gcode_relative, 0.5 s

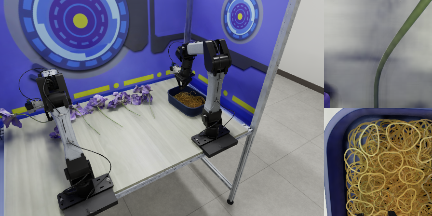R 320 -351 123, 15 3 -99, 17 -98 -1, 21. L 466 357 72, 2 36 -93, 100 2 3, 1. Camera -581 316 765, 70 -41 -58, -51 -86 0

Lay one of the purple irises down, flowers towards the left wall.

T1 G91 G1 X-0.8 Y0.5 Z-1.1 A0.1 B0.4 C-0.1 S20.1
T2 G91 G1 X-1.0 Y-0.6 Z-23.4 A0.2 B0.5 C0.1 S0.0
